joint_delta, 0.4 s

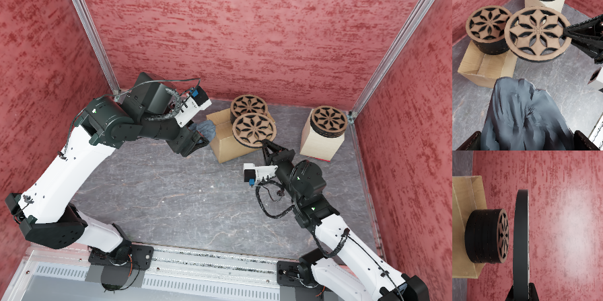R joints 31 52 31 20 -2 -90, 297 -121 289, 84 54 -1, 1 0 100, 9. L joints -40 81 111 -74 8 6, 243 71 381, 46 -55 -70, -76 -65 1, 74. Camera -159 -31 904, 56 3 -83, 10 -99 3

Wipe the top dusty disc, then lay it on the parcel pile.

R552489521477510499491 L500500500500500500459
